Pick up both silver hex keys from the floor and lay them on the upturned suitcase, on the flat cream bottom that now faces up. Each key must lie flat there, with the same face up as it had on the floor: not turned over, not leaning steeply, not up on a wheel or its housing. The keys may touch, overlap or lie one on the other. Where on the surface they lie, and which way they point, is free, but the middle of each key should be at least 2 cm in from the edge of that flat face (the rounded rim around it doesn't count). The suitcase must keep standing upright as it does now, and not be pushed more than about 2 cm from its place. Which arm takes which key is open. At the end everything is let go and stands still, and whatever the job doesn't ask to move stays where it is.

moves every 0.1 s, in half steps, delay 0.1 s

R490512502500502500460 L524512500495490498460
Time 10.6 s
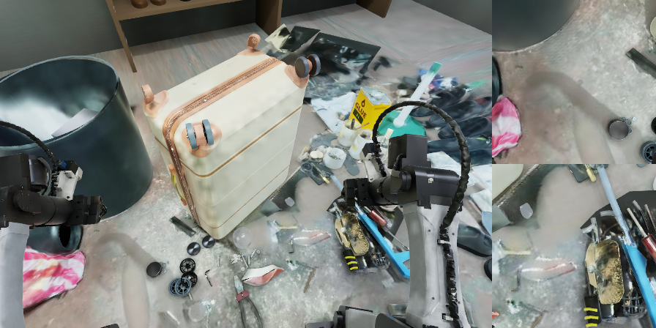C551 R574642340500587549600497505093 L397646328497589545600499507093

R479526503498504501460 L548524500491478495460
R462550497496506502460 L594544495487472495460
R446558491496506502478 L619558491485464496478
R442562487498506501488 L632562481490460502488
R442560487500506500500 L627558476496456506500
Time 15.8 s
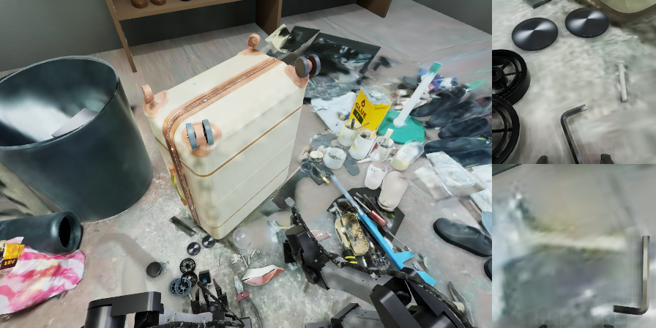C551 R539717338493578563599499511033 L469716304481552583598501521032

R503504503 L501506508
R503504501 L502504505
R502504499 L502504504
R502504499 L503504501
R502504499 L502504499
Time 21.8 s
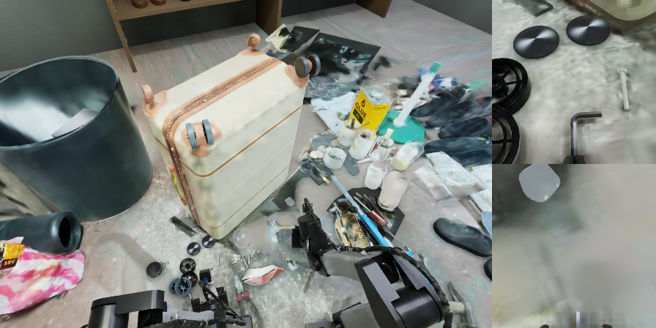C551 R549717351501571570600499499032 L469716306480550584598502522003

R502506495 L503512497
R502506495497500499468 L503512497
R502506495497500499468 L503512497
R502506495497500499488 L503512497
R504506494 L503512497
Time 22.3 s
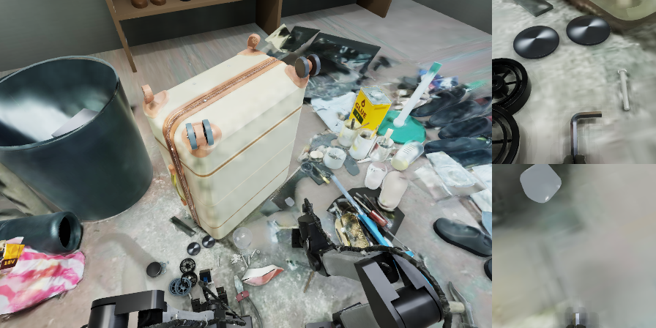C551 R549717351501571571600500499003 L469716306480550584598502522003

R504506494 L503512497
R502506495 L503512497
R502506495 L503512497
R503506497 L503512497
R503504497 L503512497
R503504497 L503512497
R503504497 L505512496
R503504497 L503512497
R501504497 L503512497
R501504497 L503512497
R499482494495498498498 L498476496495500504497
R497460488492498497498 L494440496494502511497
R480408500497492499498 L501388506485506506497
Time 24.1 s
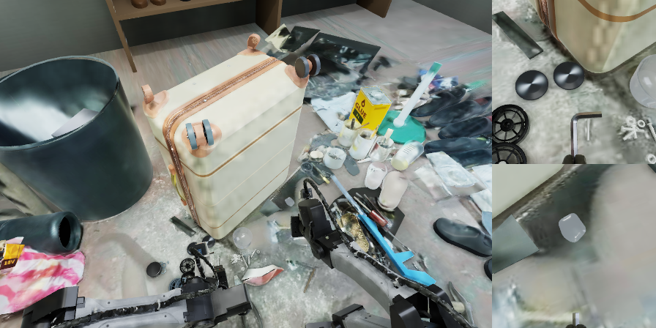C551 R544694353495570571600500507003 L471688312489564576598493520003

R423290534539472513498 L450334544497536497497
R426280531541472514498 L450330544502540495497
R427272523544472515498 L451328542510544493497
R431268517545472517498 L452328539516546493497
R432266510547472516498 L459324536525550493497
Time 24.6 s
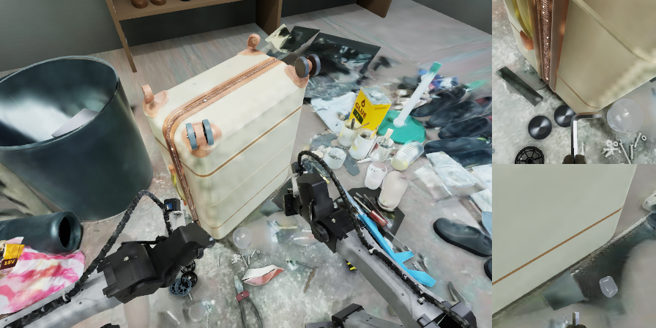C551 R531663358480559578597503523003 L461656323509566574598482504003

R434268505547472516498 L465320535532552493497
R436274498545472517498 L472316534541552495497
R438276493545474517498 L477310532548552494497
R442274482547474518498 L480308529556552499497
R447272473548474520498 L483306531562552501497
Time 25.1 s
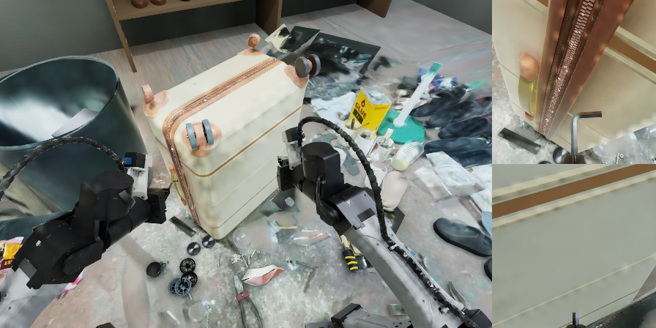C551 R520628361464541584592503538003 L452624334532552579595476478003

R449270470548474520498 L485308535564548507497
R451268469548474520498 L488306536568544509497
R454292479546478519498 L495324537562536512497
R457318486540482517498 L501348537555526511497
R466364493531488515498 L510388528541518508497
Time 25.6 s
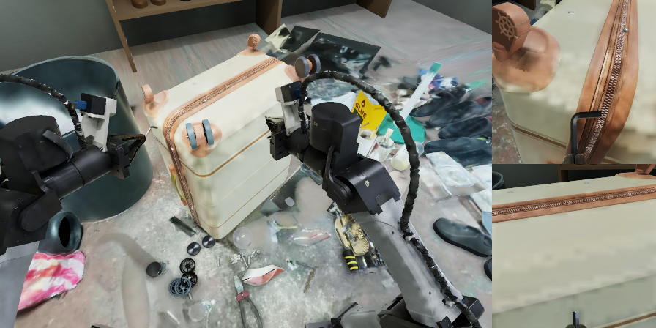C551 R510594360450520584586501551003 L445593346549527583587488453003

R471392498526492515498 L512420523529510507497
R483416492521494513498 L509444509521504504497
R490420487521496513498 L504454500519500503497
R497418479524496514498 L501462488516498502497
R501418473524496514498 L497462484516498502497
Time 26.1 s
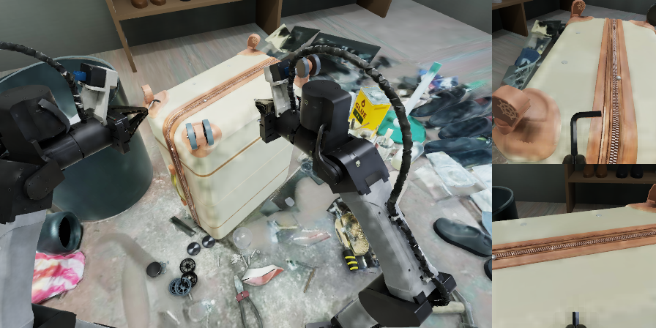C551 R504587365448518583585500553003 L448585353554521582584495446003

R504418470524496515498 L495462485516496502497
R505418472524496515498 L495462485515496500497
R503418472524496515498 L495462485515496500497
R503418472524496515498 L495462485513496501497
R504422474524496515498 L495464485513496501497
R506432478521498513498 L494470487512498501497
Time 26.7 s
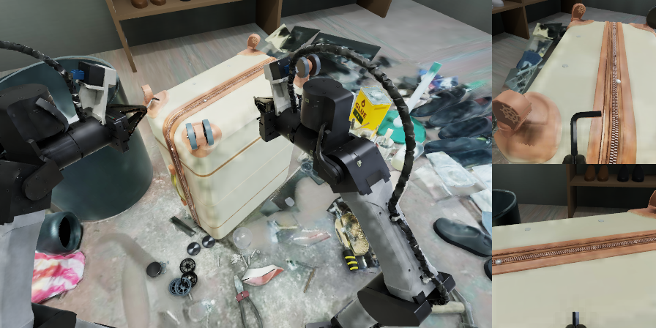C551 R504585364446515583584500554003 L448582353553519583584496446003

R508452483515500509498 L496488495506498499497
R506466489510500507498 L497492497
R504484494 L498494496
L498496496
R499506503
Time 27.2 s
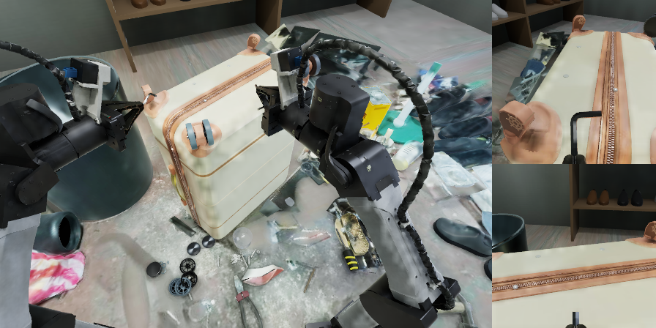C551 R505576361445505583583500555003 L447580352553515584585499447003

R500510504
R499510503 L501504502
R499510503 L501504502
R499510503
R499510503
R499510503
R499508503
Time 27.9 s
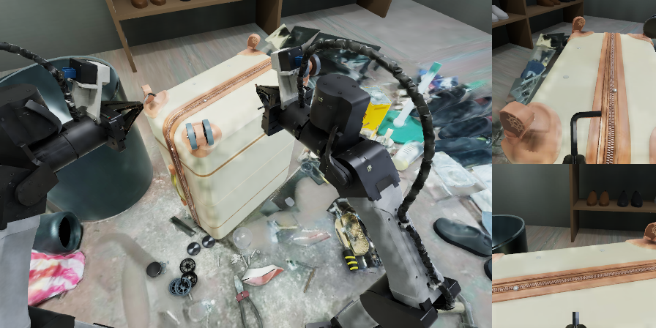C551 R505576361445505583583500555003 L447580352553515584585499447003

R499506503
R501504502
R500504500
R501504502
hold
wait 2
